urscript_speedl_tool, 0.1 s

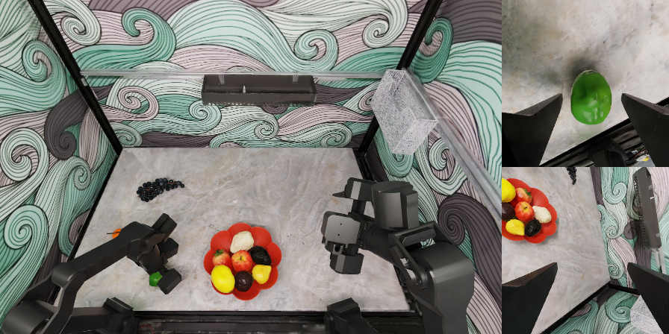R 184 513 293, -30 65 70, 19 -68 71, 86. L -294 860 274, -4 100 -9, 78 -2 -63, 74. Camera 894, 0 76 65, 100 0 0

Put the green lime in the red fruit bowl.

speedl(in_tool([0.000, 0.000, 0.000, 0.00, 0.00, 0.00]), a=5) # right
rq_move(1) # right
speedl(in_tool([0.001, 0.006, 0.015, -0.02, 0.00, -0.03]), a=5) # left
rq_move(41) # left
